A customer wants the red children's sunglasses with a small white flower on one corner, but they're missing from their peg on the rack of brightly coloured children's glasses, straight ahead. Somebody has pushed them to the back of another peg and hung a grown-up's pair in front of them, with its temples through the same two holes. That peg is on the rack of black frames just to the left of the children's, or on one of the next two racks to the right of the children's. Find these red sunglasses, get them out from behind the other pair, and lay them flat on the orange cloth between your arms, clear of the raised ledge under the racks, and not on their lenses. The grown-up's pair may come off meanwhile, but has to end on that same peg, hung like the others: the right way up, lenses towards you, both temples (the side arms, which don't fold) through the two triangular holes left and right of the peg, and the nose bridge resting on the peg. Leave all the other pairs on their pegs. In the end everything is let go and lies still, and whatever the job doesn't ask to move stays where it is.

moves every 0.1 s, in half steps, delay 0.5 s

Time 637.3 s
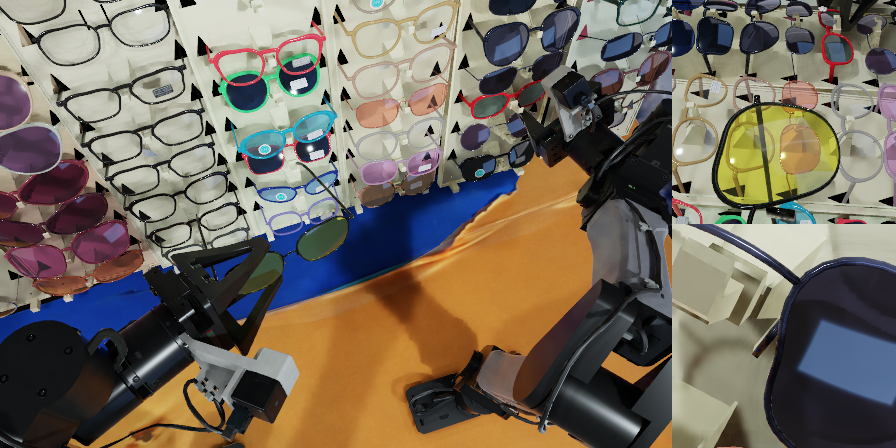C570 R575640351456518588579461547058 L487603278573517566514591462045

R492518487499494504500
R495502496502498501500
R499490504505500497500
R501490503
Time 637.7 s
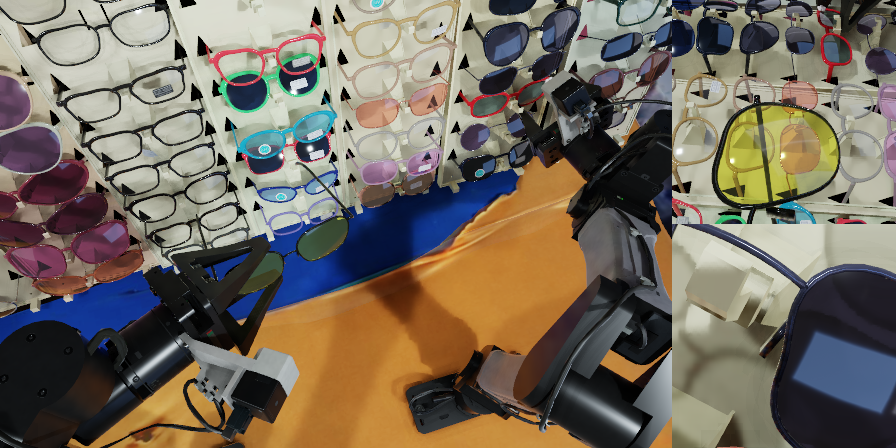C570 R575640351456512589580459544058 L487603278573517566514591462045

R504492501
R504492501
R504492501
R504492501
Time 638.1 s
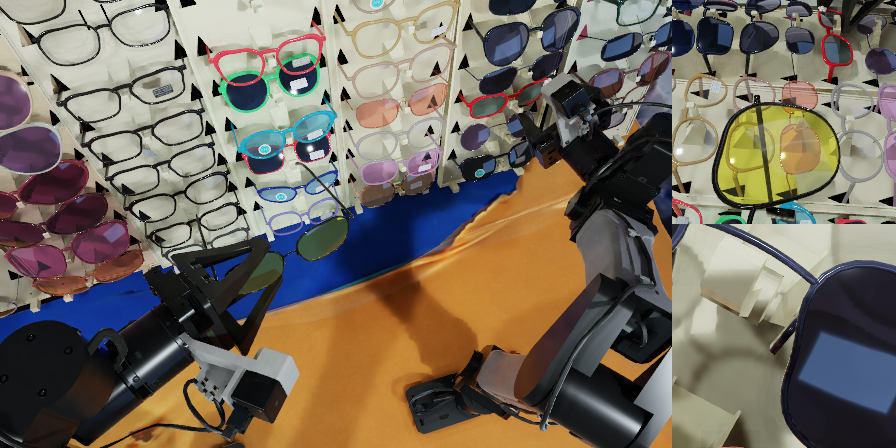C570 R575640351456511589580459544058 L487603278573517566514591462045

R504492501
R504492501
R504494501
R504494501
R504494501
R504494501
R502494501
R502494501
R502494501
R502494501
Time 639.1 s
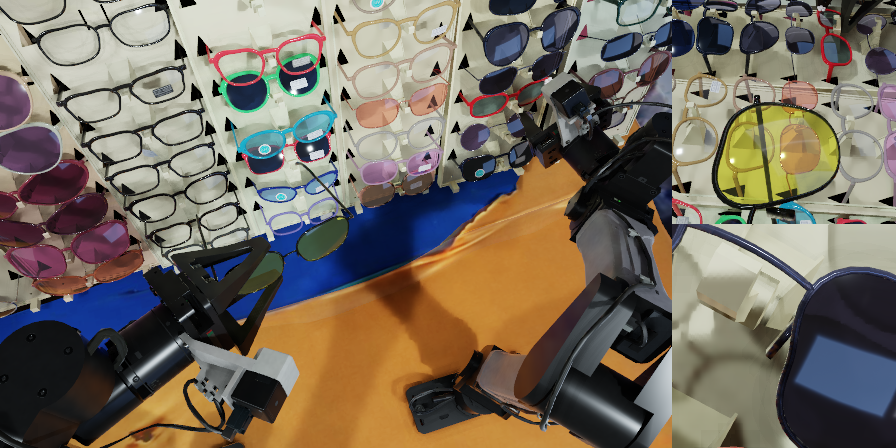C570 R575640351456511589580459544058 L487603278573517566514591462045

R502494501
R502494501
R502494501
R502494501
R500494500
R500494500
R500494500
R500496500
R500494500
R499496502
R501490498503500497500
R504486495504502495500
R507482492504502493500
R503482490504502493500
R504482487504502493500
R506480481502502494500
R505480477500504494500
R506480475500504494500
R502480473501502492500
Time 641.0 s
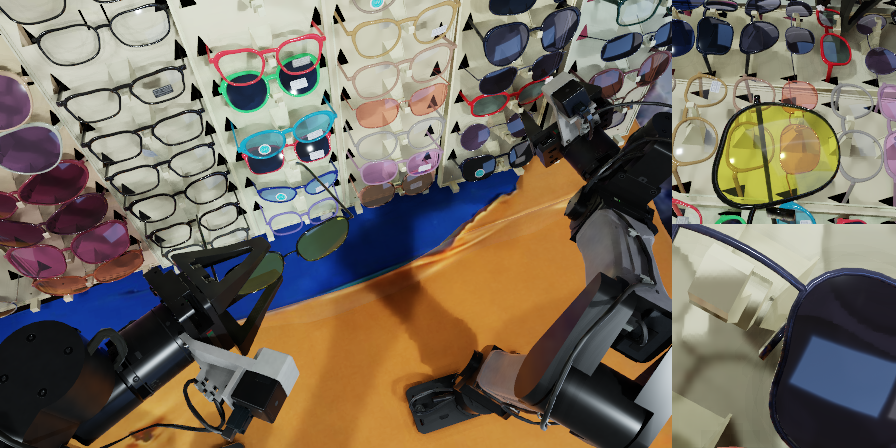C570 R575639351457511589580458544058 L487603278573517566514591462045

R502480473501502492500
R500482473501502492500
R502482473501502492500
R500482475501502492500
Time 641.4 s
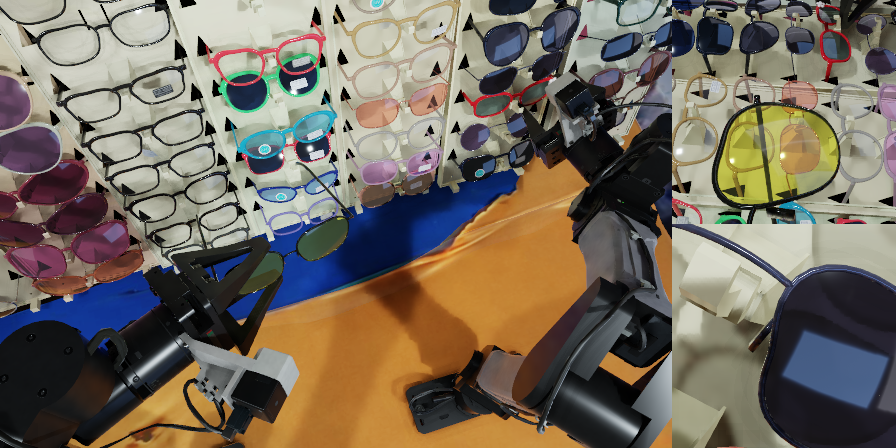C570 R576639350458511590580459543058 L487603278573517566514591462045

R500484473501502492500
R496486472501500492500
R493486470501498492500
R488488471500496494500
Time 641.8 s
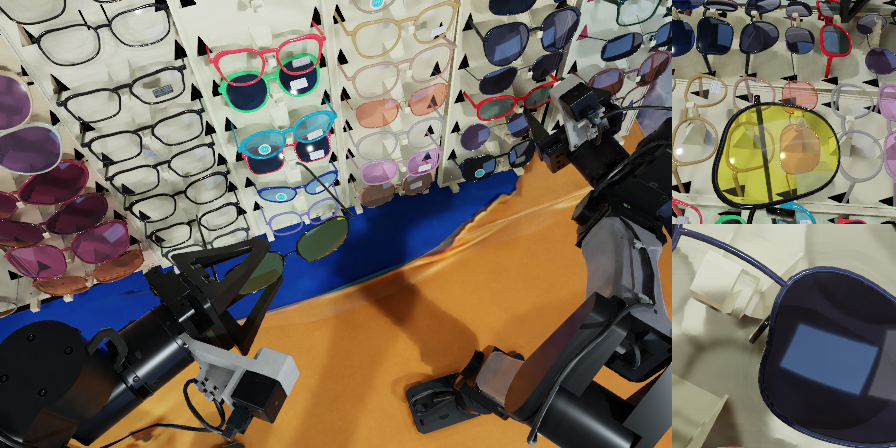C570 R577638347460513591581459542058 L487603278573517566514591462045

R500500500500500500500
hold
hold
hold
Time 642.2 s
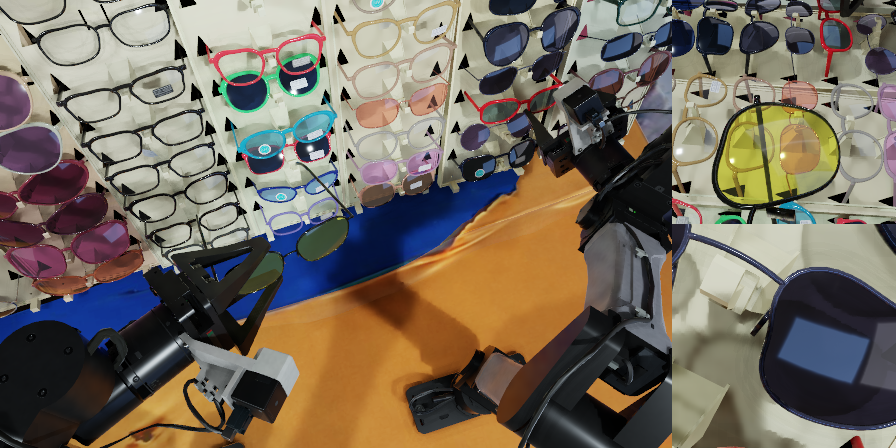C570 R577637346461514591581458541058 L487603278573517566514591462045

R495498496502496501500
R489496494502492501500
R487494494502490501500
R483494493504490501500
R484494491504488501500
R484494491504488501500
R487496494502490501500
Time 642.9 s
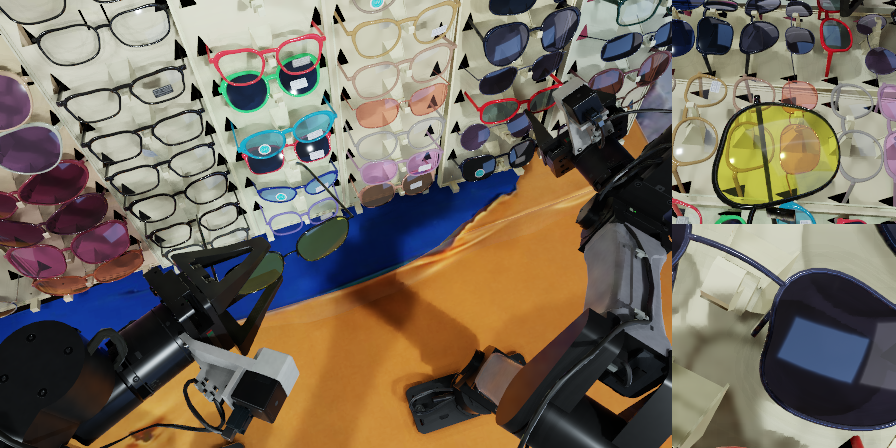C570 R577637346461514591581458541058 L487603278573517566514591462045

R491496495502494501500
R491496495502494501500
R489496494502494501500
R491496495502494501500
R491496495502494501500
R491496495502494501500
R491496495502494501500
R491498495502494501500
R491496495502494501500
R491496495502494501500
R491496495502494501500
R491496495502494501500
R491498495502494501500
R491498495502494501500
R491498495503494499500
R491498495503494499500
R491498495502494501500
R491498495502494501500
R491498495502494501500
R491498495502494501500
R491498495503494499500
R491498495502494501500
R491498495
R491498495
R491498495502494501500
R491498495
R492504493498494506500
R490508491496494511500
R490508491496494511500
R495516490494498511500
R501524492491502510500
R501530490491504510500
R502530488489504507500
R501530484490504505500
R502528480490504505500
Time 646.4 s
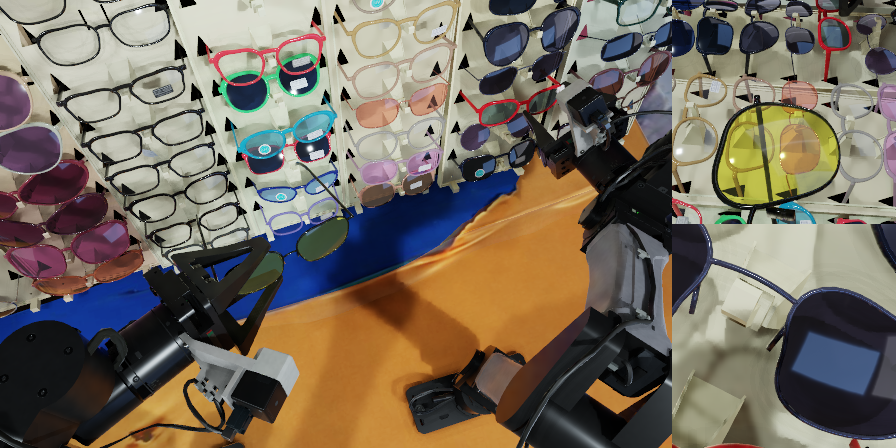C570 R576636344456512589581462545058 L487603278573517566514591462045

R501528477488504505500
R501528477489506503500
R499528477486506504500
R500528475486506504500
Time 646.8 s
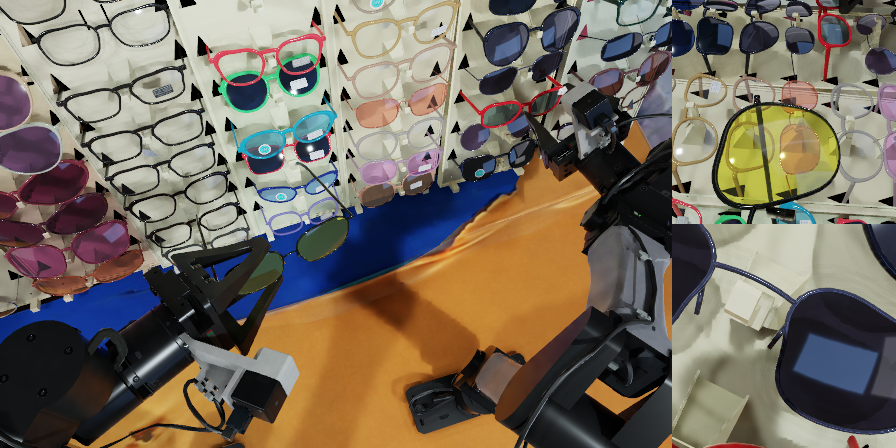C570 R577635343455510589581462545058 L487603278573517566514591462045

R500530475486506504500
R498532480486506504500
R498532480486506506500
R498532479487506507500
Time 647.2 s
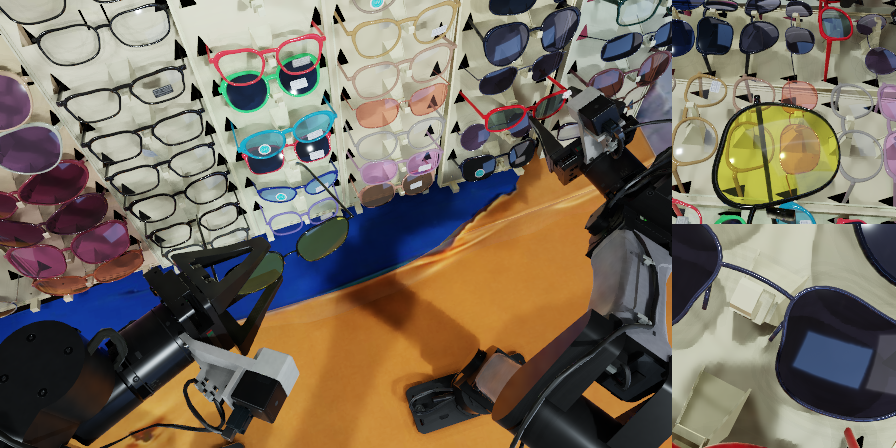C570 R578634341454509589580462545058 L487603278573517566514591462045

R498530474487506508500
R496532478487506508500
R497530482487506508500
R498528485489506509500
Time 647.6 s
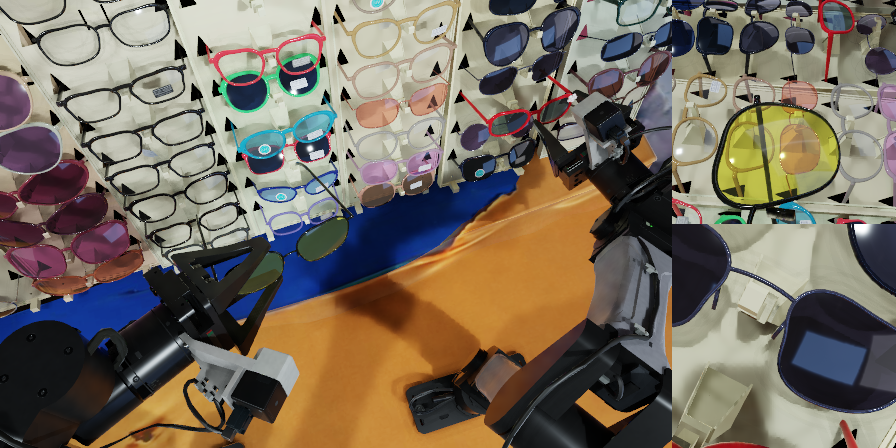C570 R578633339455509589580460545058 L487603278573517566514591462045

R499524483489506509500
R500520481491506510500
R500520481491506510500
R500520481493506510500
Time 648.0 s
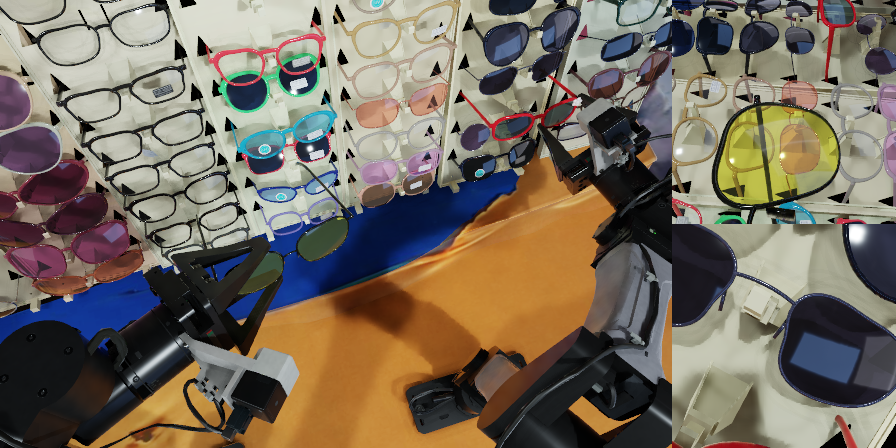C570 R579632337455508589580459544058 L487603278573517566514591462045

R502520482493506510500
R500524485490506512500
R500522485490506512500
R498522485490508512500
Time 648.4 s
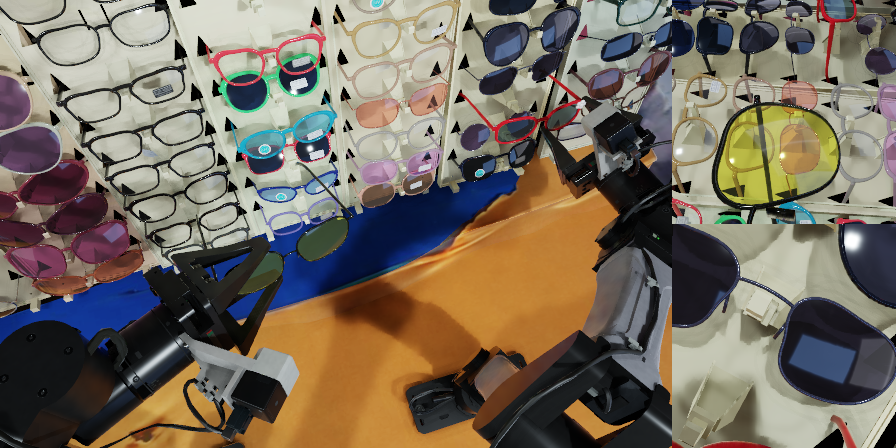C570 R579631335455506589580459544058 L487603278573517566514591462045

R499520483492508512500
R500524487489506513500
R502522488488506513500
R502522488488506513500
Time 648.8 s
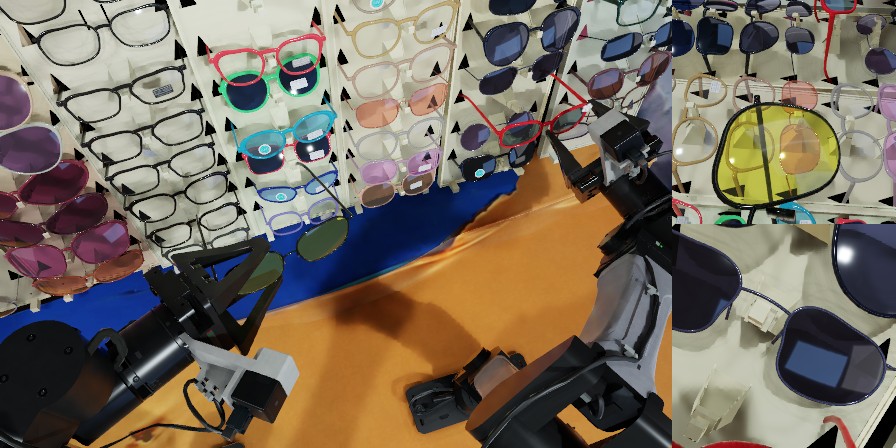C570 R580629333454504589580457543058 L487603278573517566514591462045

R504520487486506512500
R509522490484510512500
R513524492481514513500
R513518492480514510500
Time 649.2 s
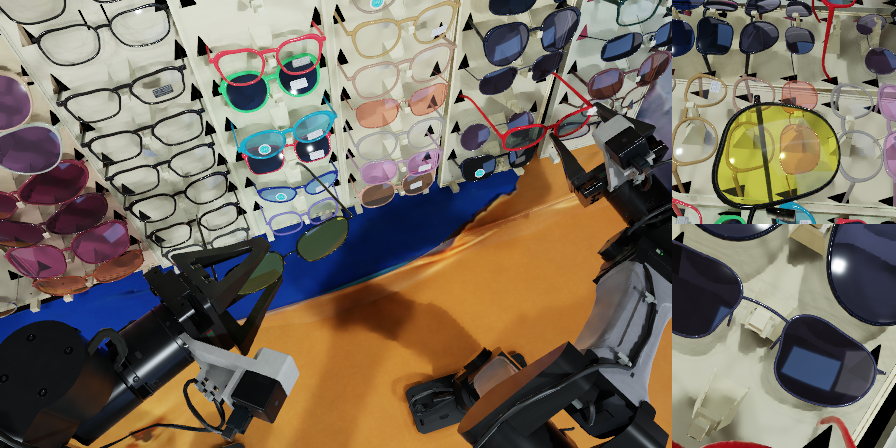C570 R580628331454502589579456542058 L487603278573517566514591462045

R514516490481514509500
R514516490481514509500
R512520489480514510500
R512520489478514510500
